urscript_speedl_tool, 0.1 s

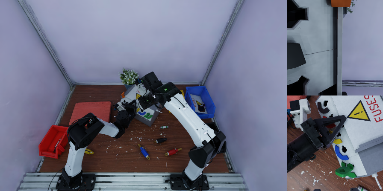R -3 586 446, -33 83 45, 81 0 58, 32. L -69 739 565, 30 0 95, -1 -100 0, 4. Camera 877, -1 77 64, 100 1 0

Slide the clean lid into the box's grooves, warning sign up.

speedl(in_tool([0.000, 0.000, 0.000, 0.00, 0.00, 0.00]), a=5) # right
rq_move(165) # right
speedl(in_tool([-0.018, 0.000, -0.011, 0.00, 0.11, 0.00]), a=5) # left
rq_move(255) # left
